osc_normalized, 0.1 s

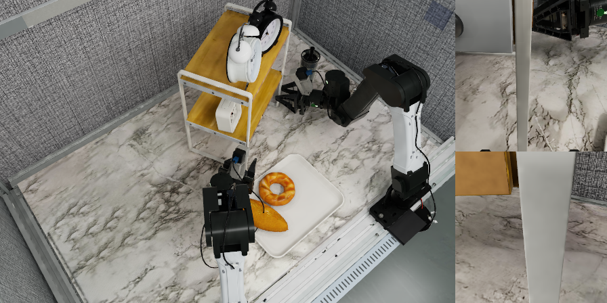R 476 -262 75, 85 49 -21, 49 -87 -3, 44. L 349 -15 78, 46 -88 -14, -88 -47 4, 44. Camera -88 391 1062, 42 -33 -85, -61 -79 0

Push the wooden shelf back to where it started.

[0.000, -0.001, -0.004, 0.000, 0.000, 0.000, 0.05, -0.001, -0.003, -0.001, 0.000, 0.000, 0.000, 0.04]
